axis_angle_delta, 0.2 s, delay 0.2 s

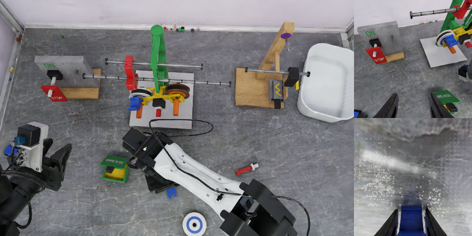R 225 30 15, -19 -8 -98, 34 -94 1, 31. L 281 273 213, 81 -22 -54, -26 -97 1, 42. Camera 142 2 817, 33 1 -94, 3 -100 0

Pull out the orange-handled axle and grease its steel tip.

right position: 0.1 0.1 4.8; rotation: 0.90 -0.44 -0.01 2.4; gripper: 4.6
left position: -0.1 5.5 -4.0; rotation: 0.15 -0.03 0.99 13.7; gripper: 4.2
